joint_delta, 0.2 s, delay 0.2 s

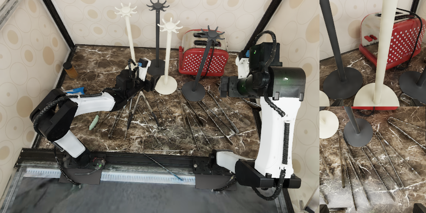R joints 1 68 102 -94 1 0, 212 -303 340, 49 1 -87, 2 -100 0, 91. L joints -39 94 48 35 -3 -3, 387 5 196, 79 -57 -21, -58 -81 4, 71. Camera -158 -40 862, 48 0 -88, 4 -100 2

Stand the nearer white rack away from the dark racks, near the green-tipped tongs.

L497564484670523528499
